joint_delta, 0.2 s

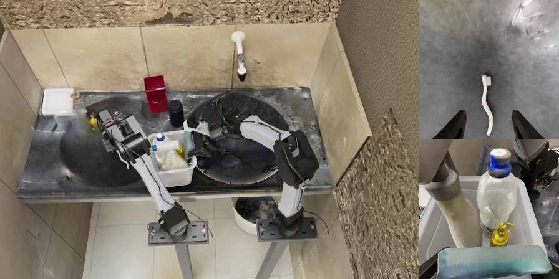R joints 33 96 68 -25 -50 -46, 265 141 174, -9 86 -51, 99 11 0, 86. L joints 33 140 92 -22 2 4, 429 461 -89, 29 15 -95, 46 -89 0, 54. Camera -437 95 1290, 54 -2 -84, -4 -100 0

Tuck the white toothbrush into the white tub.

R500500500501500500501 L500500500500500500501
